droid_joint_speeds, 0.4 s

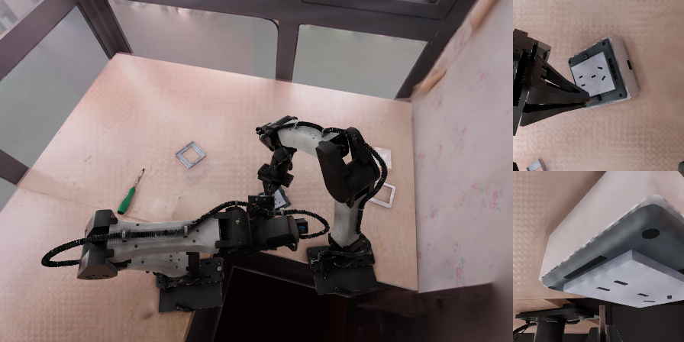R joints 28 108 72 -73 -31 55, 197 -30 71, -47 33 -82, -54 -84 -3, 5. L joints -88 67 53 -55 -33 16, 101 -15 161, 56 -28 -78, -81 4 -59, 94. Camera -142 23 865, 48 -3 -88, -10 -99 -2

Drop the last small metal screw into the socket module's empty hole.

[0.00, 0.00, 0.00, 0.00, 0.00, 0.00, 1.00, 0.00, 0.00, 0.00, 0.00, 0.00, 0.00, 0.00]
